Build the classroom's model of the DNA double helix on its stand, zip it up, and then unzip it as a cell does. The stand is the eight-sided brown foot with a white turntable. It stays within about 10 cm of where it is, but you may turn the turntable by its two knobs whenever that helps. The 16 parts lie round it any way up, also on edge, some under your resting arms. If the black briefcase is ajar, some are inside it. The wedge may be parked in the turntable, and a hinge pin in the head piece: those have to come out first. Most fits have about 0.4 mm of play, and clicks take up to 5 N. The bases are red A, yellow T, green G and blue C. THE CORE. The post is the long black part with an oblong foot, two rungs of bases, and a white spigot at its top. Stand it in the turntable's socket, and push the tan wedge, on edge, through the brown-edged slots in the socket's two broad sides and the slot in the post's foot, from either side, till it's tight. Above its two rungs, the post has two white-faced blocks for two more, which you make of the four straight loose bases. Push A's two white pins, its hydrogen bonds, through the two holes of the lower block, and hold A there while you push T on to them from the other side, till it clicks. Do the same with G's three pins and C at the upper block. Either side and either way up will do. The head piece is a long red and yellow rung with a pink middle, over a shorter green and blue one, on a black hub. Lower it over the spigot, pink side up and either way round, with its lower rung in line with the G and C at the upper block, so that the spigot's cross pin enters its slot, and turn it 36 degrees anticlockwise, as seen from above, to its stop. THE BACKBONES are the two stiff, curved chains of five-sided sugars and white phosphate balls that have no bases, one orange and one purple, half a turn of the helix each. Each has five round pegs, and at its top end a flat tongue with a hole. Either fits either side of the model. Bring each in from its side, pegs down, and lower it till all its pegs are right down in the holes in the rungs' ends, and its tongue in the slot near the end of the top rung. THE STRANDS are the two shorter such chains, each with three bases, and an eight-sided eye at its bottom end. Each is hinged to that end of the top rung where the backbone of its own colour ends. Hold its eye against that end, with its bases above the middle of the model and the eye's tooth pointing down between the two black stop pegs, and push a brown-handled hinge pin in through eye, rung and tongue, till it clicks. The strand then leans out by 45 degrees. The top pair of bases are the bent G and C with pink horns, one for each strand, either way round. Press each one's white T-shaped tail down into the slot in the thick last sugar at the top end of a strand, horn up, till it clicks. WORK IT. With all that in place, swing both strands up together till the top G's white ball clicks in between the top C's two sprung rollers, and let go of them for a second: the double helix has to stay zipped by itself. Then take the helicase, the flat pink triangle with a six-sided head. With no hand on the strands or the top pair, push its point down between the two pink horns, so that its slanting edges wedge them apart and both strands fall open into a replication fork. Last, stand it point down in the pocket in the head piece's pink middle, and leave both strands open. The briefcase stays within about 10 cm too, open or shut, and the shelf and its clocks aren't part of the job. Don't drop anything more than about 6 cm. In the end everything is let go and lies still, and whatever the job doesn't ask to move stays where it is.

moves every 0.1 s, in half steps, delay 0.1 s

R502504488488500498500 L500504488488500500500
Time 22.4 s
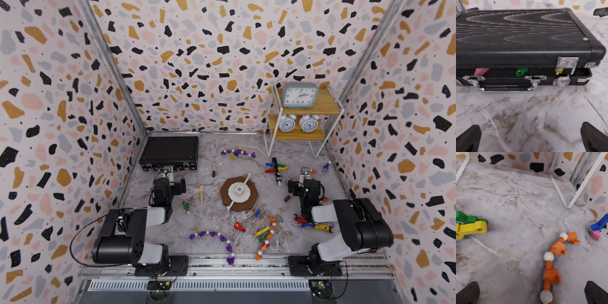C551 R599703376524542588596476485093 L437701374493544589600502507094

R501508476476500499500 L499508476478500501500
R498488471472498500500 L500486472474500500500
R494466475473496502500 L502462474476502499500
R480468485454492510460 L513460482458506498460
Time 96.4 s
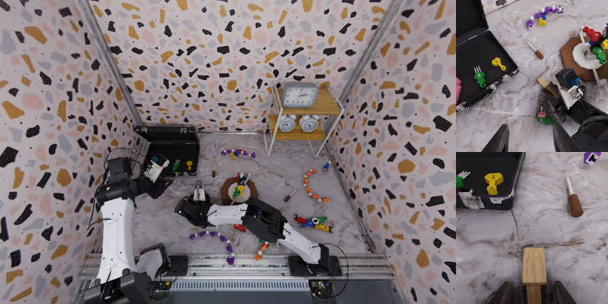C551 R471716363495548588600501505038 L445661348544565562581501442043

R497508524
R497504522
R497502518
R494502513
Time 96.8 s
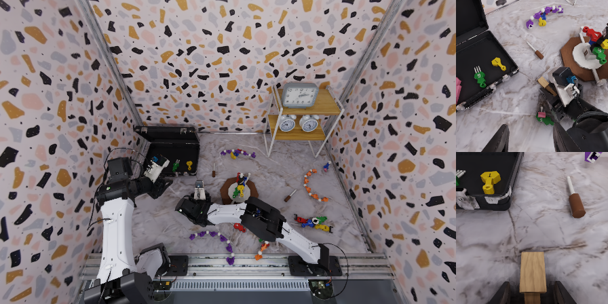C551 R471717365495548588600501504038 L445661348544565562581501442043

R495502509
R495500509496496501500
R495502507496496501500
R495502509
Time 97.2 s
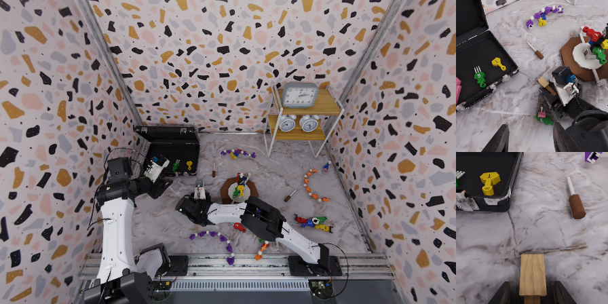C551 R471717365495548588600502505038 L445661348544565562581501442043

R495502507
R497502506
hold
hold
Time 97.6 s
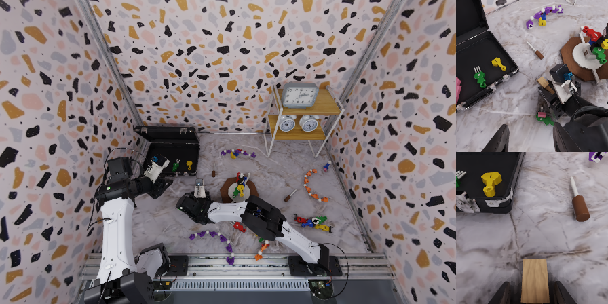C551 R470717366494549587600502506038 L445661348544565562581501442043

hold
hold
R500502498498500500462
R500502498498500500462
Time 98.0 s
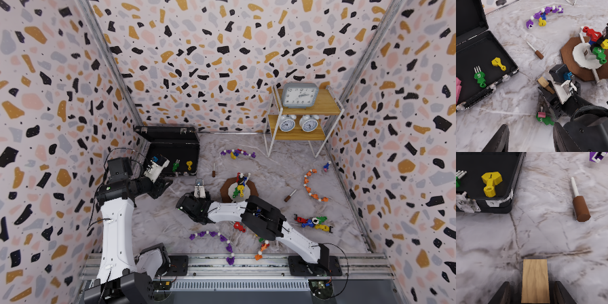C551 R470717366494549587600502506021 L445661348544565562581501442043

R500502498500500500480
R502500498500502498480
R502500498500502498480
R507488497499500496490
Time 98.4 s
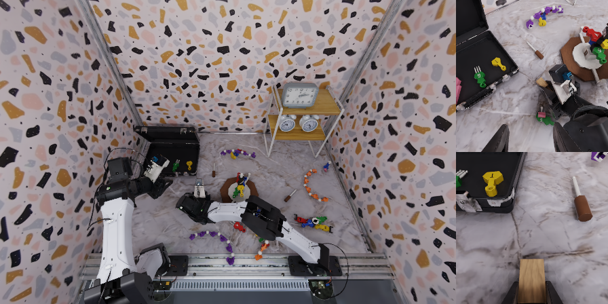C551 R470717366493550586600502506021 L445661348544565562581501442043

R510476497499500494490
R508460497
R507446497500500498490
R504430499
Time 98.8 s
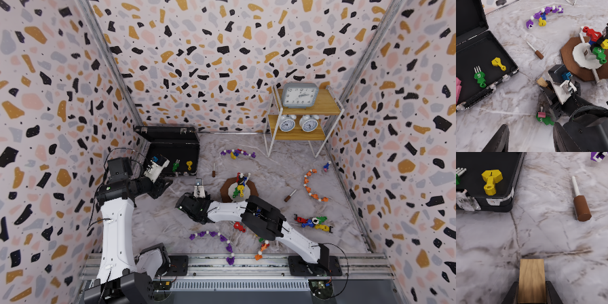C551 R470717366494551586600500506021 L445661348544565562581501442043

R500414500503502505490
R496416501503502508490
R493420503505502511490
R495432503505500511490
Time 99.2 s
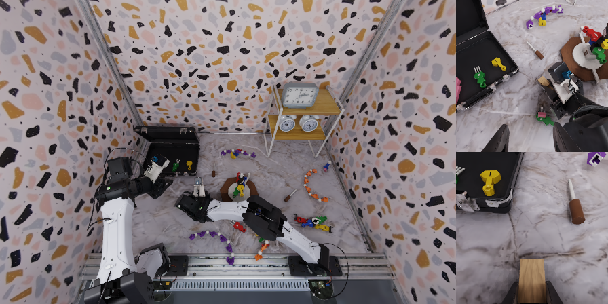C551 R471714366496552585600497506021 L445661348544565562581501442043

R496440501505500511490
R495442503505500511490
R495442503507502509490
R497448504505502509490
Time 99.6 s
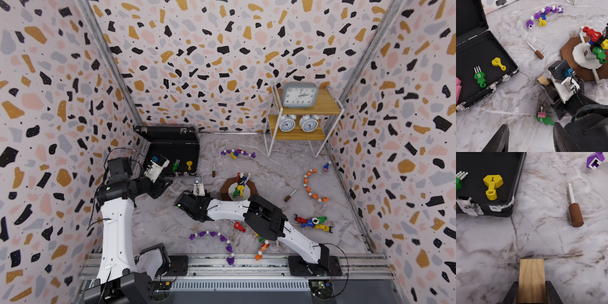C551 R471712366495552585600499507021 L445661348544565562581501442043

R500466502505502505490
R500486502
hold
R502504500
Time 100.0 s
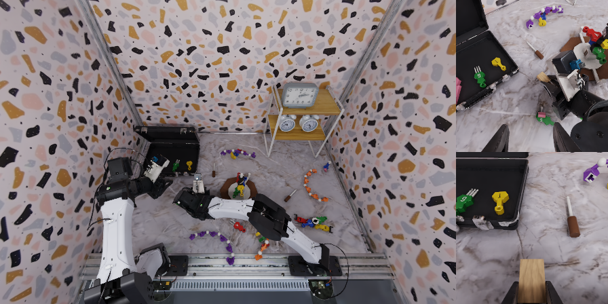C551 R470706366493550586600502507021 L445661348544565562581501442043

R502504500
R502506500
R500506500
R500506500
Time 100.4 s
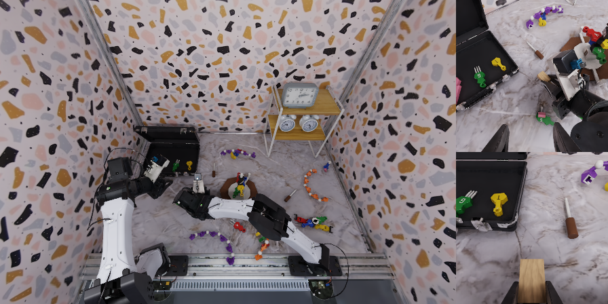C551 R470705366494550587600502506021 L445661348544565562581501442043

R498508500
R498508498
R498508498
R498508500
R468470524501480524490 L515482522490494474487
R437432547503460549490 L532466545477488448487
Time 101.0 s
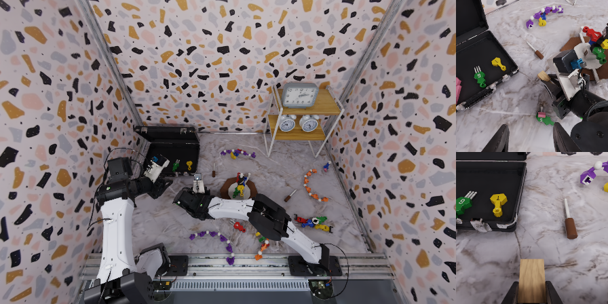C551 R470705367493549587600503506021 L445661348544565562581500442040

R444392565510450558490 L545452577464484430493
R460344579519448563490 L557454593453486420500
R482312570532450561490 L564462604447488422500
R492302553538450556490 L568464605446488426500
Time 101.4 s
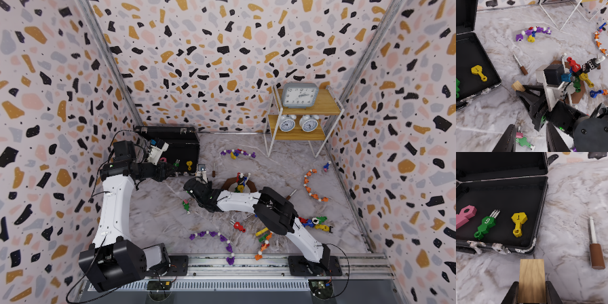C551 R467694379467541585594526524021 L452656363563559551577458453030

R508322531542454544490 L569478599447492436500
R519342519543460537490 L567490595447496444500
R527374510537468526490 L557502579456498457500
R532392505531476521490 L551510564464500469500
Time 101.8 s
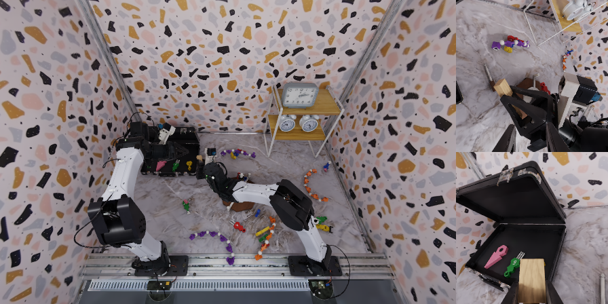C551 R472676386451523584584536540021 L460655378576552539564430468030

R524408499526480516490 L540510544473502478500
R521420493524482514490 L533506535478502483500
R510438489519486511490 L521502521486502488500
R504452488513488508490 L513502506491500493500
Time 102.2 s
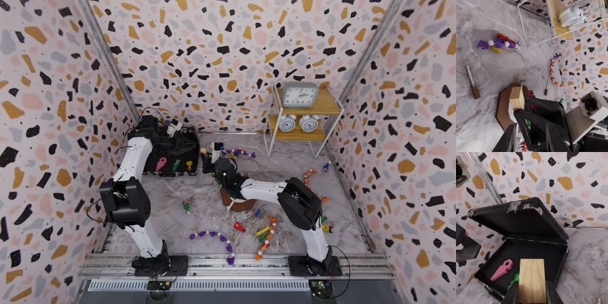C551 R477667388445511583580536548021 L466657387582548532555419479030

R498462488511488508490 L508502497495500495500
R500466488509490507490 L507502495
R500466488507490507490 L507502497
R501470490507492505490 L507502497
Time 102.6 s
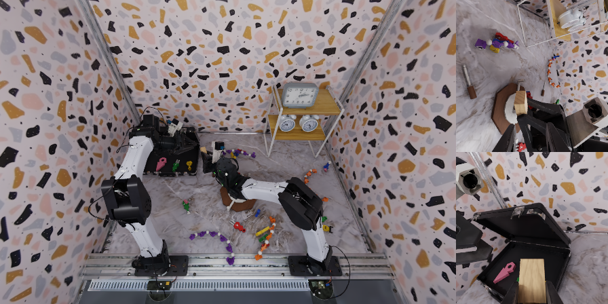C551 R476666388444509582579536550021 L467656388582547531554418481030

R501472492505492505490 L507504497
R503476496505496505490 L505504497
R500488498 L503504496
hold
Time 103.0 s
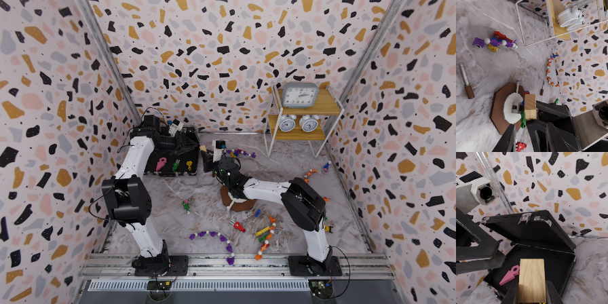C551 R477662387441505581576537553021 L467657387583547530553418481030

R500508500
R500508500
R500506500
R500506500 L500496498
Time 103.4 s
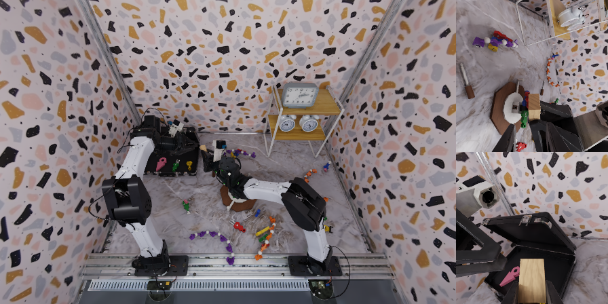C551 R477661387441504581576537553021 L468657387583547530553417481030

R500504500 L500496498
R500504500 L500496498
R498504500 L500496500
R498504500 L500496500
R498504500 L500496500
R498504500 L509500509502498500500
R498504500 L516502518504496501500
R498504500 L514504518
R498504500 L514510516
R498504500 L512512514
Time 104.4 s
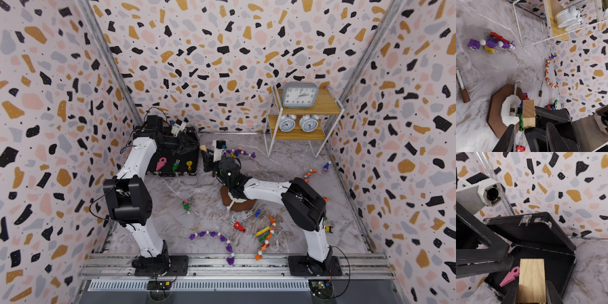C551 R477661387441504581576537553021 L471657388584545531552417480030

R498504500 L515516510500496502500
L513514510
L508512511
L506512511499496506500
